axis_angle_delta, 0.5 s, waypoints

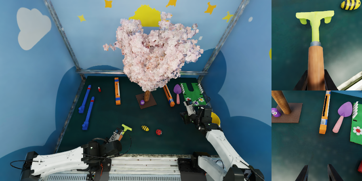R 294 -272 123, 72 25 -65, 33 -94 0, 33. L 118 172 65, 57 -30 -77, -47 -88 -1, 22. Camera -126 62 870, 64 0 -77, 1 -100 1

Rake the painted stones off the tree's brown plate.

right rotation: -0.22 -0.98 -0.03 0.1; gripper: 3.3
left position: 0.2 -0.1 0.2; rotation: -0.41 -0.61 0.68 1.3; gripper: 0.0
